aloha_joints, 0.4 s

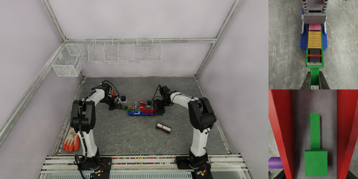R joints 19 115 76 -40 -28 -68, 355 -98 26, 0 50 -87, 100 -1 0, 72. L joints -6 111 80 -54 40 83, 358 158 77, -2 -64 -77, -100 1 1, 14. Camera -118 54 881, 63 0 -78, -1 -100 -1
[-0.097, 1.943, 1.391, -0.945, 0.700, 1.455, 0.15, 0.331, 2.006, 1.331, -0.702, -0.482, -1.184, 0.79]

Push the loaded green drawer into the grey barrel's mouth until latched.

[-0.160, 1.935, 1.383, -0.871, 0.684, 1.370, 0.00, 0.331, 2.031, 1.329, -0.734, -0.447, -1.188, 0.35]
